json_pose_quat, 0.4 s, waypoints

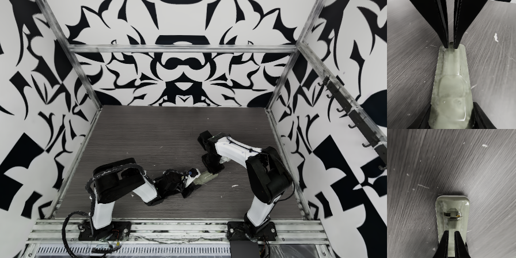R 257 -148 53, 0 0 -100, -87 -49 0, 6. L 216 -75 12, 42 -77 -48, -88 -47 0, 50. Camera -135 -49 871, 62 -1 -78, 0 -100 1
{"right": {"position": [0.257, -0.148, 0.053], "rotation": [0.001, 0.864, -0.504, -0.002], "gripper": 0.006}, "left": {"position": [0.216, -0.075, 0.012], "rotation": [0.260, 0.738, -0.442, 0.439], "gripper": 0.050}}

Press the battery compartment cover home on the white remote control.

{"right": {"position": [0.252, -0.149, 0.037], "rotation": [0.003, 0.864, -0.504, -0.004]}, "left": {"position": [0.218, -0.074, 0.012], "rotation": [0.253, 0.743, -0.441, 0.436], "gripper": 0.038}}
